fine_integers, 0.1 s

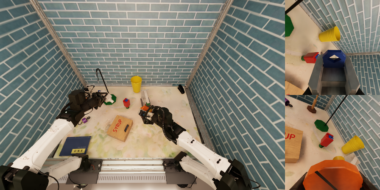R 285 -79 225, 69 64 -33, 68 -43 59, 78. L 368 190 279, 80 -46 -39, 15 -47 87, 46. Camera -58 -60 801, 64 -1 -77, -1 -100 1
28458,-7920,22508,-19151,-16512,-17913,7770,36809,18988,27893,19512,7282,8865,4609

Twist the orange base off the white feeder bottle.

28322,-10259,21448,-20737,-16327,-16162,6646,37029,22584,29010,20526,6382,10576,3524
